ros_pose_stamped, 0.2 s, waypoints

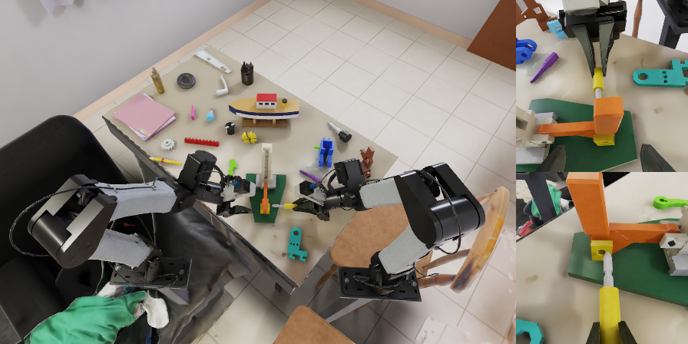R 204 -90 36, 0 86 -51, 100 2 4, 15. L 188 44 91, 7 -87 -49, -99 1 -16, 57. Camera -189 0 857, 53 3 -85, 5 -100 -1
right_pose: {position: {x: 0.2042, y: -0.0901, z: 0.0357}, orientation: {x: -0.602, y: -0.627, z: -0.359, w: 0.341}}
right_gripper: {position: 0.0146}
left_pose: {position: {x: 0.1875, y: 0.0441, z: 0.0913}, orientation: {x: 0.580, y: -0.639, z: 0.401, w: 0.307}}
left_gripper: {position: 0.0571}

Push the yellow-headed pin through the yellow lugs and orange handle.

right_pose: {position: {x: 0.1966, y: -0.0932, z: 0.0269}, orientation: {x: -0.618, y: -0.622, z: -0.343, w: 0.338}}
right_gripper: {position: 0.0000}
left_gripper: {position: 0.0577}
